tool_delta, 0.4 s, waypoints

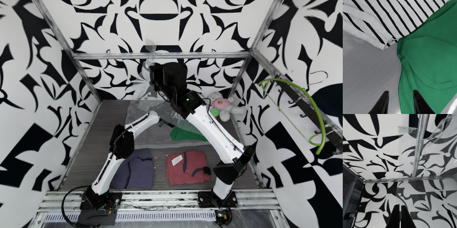R -81 291 485, -52 -1 86, -7 100 -3, 1. L 22 742 507, 40 88 27, 77 -17 -61, 33. Camera 801, 0 78 63, 100 0 0

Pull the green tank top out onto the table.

R500500500500500500499 L498508505496499499501
